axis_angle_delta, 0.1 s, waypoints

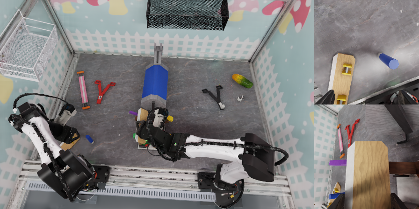R 190 56 158, 65 52 -55, 1 -73 -68, 56. L 141 377 136, 24 -19 -95, -34 -93 10, 77. Camera -145 -12 944, 49 2 -87, 6 -100 1

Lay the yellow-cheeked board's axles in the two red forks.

right position: 0.0 0.1 0.0; rotation: -0.23 -0.73 -0.65 0.2; gripper: 1.5
left position: -1.9 6.0 -4.5; rotation: 0.63 0.36 -0.69 15.9
